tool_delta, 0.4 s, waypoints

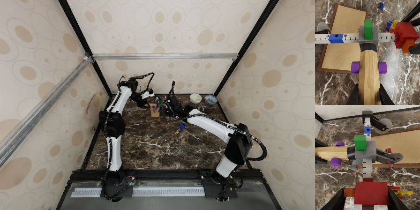R 45 601 439, -37 71 60, 93 32 19, 58. L -70 603 491, 64 77 2, 26 -19 -95, 28. Camera 799, 0 77 63, 100 0 0

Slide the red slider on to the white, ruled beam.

R505500507500501500498 L501503500499500501472
